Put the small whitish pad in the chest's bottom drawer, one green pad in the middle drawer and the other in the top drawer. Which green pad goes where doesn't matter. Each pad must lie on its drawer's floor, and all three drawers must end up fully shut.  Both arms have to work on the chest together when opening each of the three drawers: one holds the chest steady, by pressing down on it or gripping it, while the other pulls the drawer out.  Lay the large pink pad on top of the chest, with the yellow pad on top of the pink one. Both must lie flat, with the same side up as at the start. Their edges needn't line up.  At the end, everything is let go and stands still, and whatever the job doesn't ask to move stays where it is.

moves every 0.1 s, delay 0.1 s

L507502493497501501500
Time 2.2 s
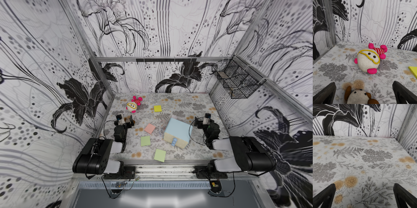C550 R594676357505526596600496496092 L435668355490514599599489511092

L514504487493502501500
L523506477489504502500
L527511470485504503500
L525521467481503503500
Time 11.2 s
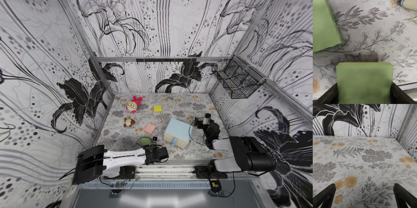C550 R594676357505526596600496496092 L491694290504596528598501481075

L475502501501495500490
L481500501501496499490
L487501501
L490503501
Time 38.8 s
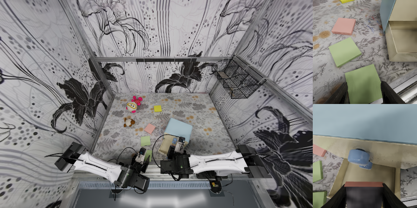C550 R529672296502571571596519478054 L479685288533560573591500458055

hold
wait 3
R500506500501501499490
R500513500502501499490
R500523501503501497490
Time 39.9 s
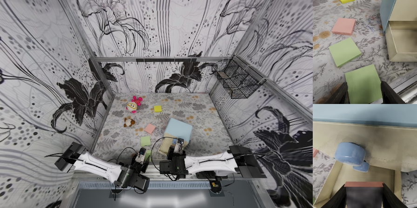C550 R530679298507568573597513479054 L479685288533560573591500458055

R496517501500503497490
R496514501500503497490
R496513502500503497490
R496512502500503497490
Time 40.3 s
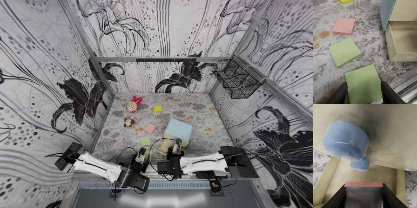C550 R530683298511567573597509478054 L479685288533560573591500458055

R495511502500503498490
R494510502499503498490
R495507501
R495505500
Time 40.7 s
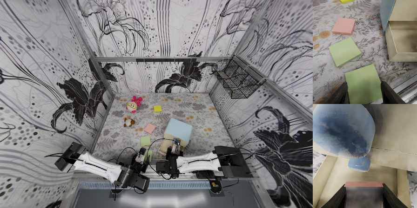C550 R530686299514567573597505476054 L479685288533560573591500458055

R496504499
R497504499
R497504499
R497504499
R498504499
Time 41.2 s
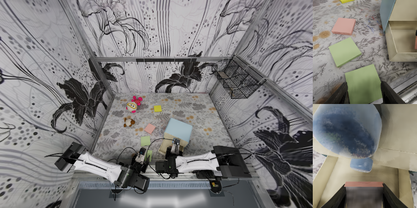C550 R529686299515567573597505476054 L479685288533560573591500458055

R500503499
R500502499
hold
hold
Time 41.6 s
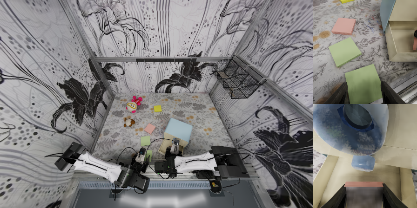C550 R529687299515566573597506475054 L479685288533560573591500458055

hold
hold
hold
R501500500500500500514
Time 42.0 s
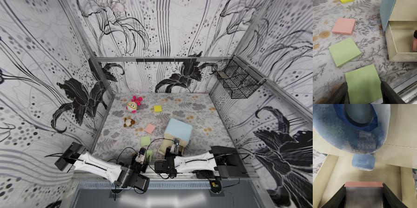C550 R528687299515567573597506475054 L479685288533560573591500458055

R501500500500500500514
R501500500500500500511
hold
hold
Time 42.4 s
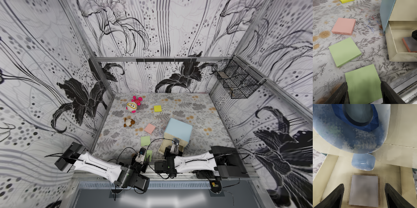C550 R528687299515567573597505475066 L479685288533560573591500458055

hold
R502493498501499502500
R503487497501498505500
R503472496501497509500
R503459495500496513500
R502464495500496511500
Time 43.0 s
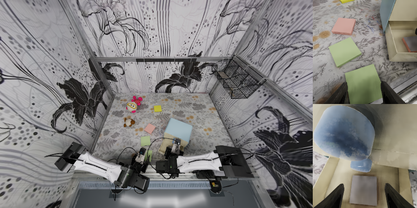C550 R529683299511568573596511475066 L479685288533560573591500458055

R503464496499493505500
R503464496498490500500
R501464496498489499500
R501457496499485499500
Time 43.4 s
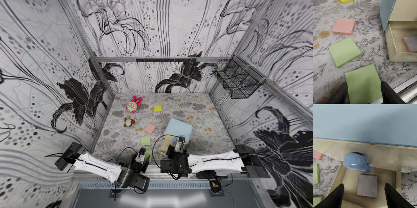C550 R530672298503569572596519478066 L479685288533560573591500458055

R503455496500481496500
R504460496501481495500
R505458497502478494500
R506457497503474493500
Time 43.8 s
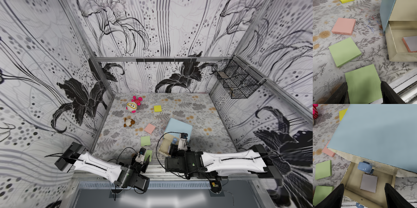C550 R531659298493569572598519492066 L479685288533560573591500458055

R509466502503471493500 L506502491502500499500
R511475507503470494500 L512503482504500498500
R509488510503472494500 L523503474507500496500
R504496509503473494500 L529501474508498493500
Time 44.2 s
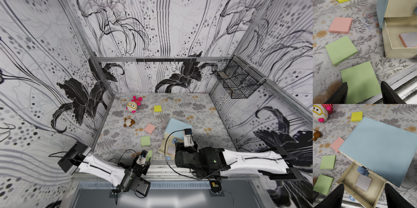C550 R537650299480569570598513514066 L482686284533559573590504456055

R498498507503473496500 L531500475508496490500
R496497508503473498500 L536500481508497488500
R496495508504474500500 L539500488509497488500
R495493509504474500500 L541501493510498490500
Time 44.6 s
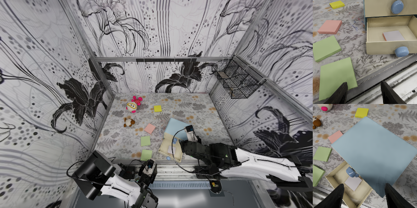C550 R543651303473571565594506533066 L492688275535551579590505457055

R490492504504478502500 L530499496508499492500
R491492508504477502500 L531499504508500493500
R493492513504476502500 L533499510508500495500
R498491518505475503500 L539501513509500496500
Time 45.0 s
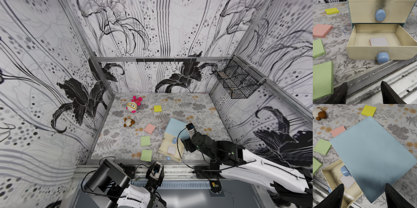C550 R546652306466573559589503546066 L503689274537543582591500459055

R498489520506471503500 L541501517509501497500
R497489521507467503500 L540500522509502497500
R493488517508468503500 L532499522508502498500
R488492513509470504500 L526500527508503499500
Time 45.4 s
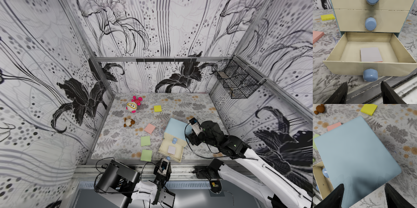C550 R554653315461575553583503556066 L515690280538536585592499460055

R484497510510472504500 L522501532507503500500
R485496510511477505500 L517501530506502500500
R487500507510483505500 L521500531504503499500
R486503505510487505500 L523500531503504499500
